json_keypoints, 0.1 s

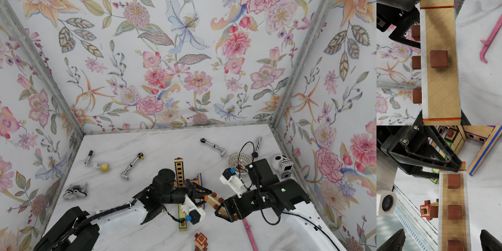R 191 -152 198, 15 61 -78, 49 -73 -48, 83. L 255 -102 163, 4 -96 -28, -40 24 -88, 31. Camera -60 -28 866, 70 -3 -72, -6 -100 -2
{"right": {"points": [173.6, -225.7, 291.2, 166.5, -115.0, 222.4, 216.3, -189.9, 173.1]}, "left": {"points": [249.7, 13.5, 195.7, 244.5, -95.8, 140.0, 265.1, -107.8, 185.3]}}

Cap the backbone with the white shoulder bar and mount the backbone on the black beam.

{"right": {"points": [180.6, -219.2, 286.6, 180.9, -108.8, 216.8, 230.8, -186.1, 170.7]}, "left": {"points": [249.7, 13.5, 195.7, 250.8, -99.4, 153.8, 258.8, -104.1, 171.5]}}
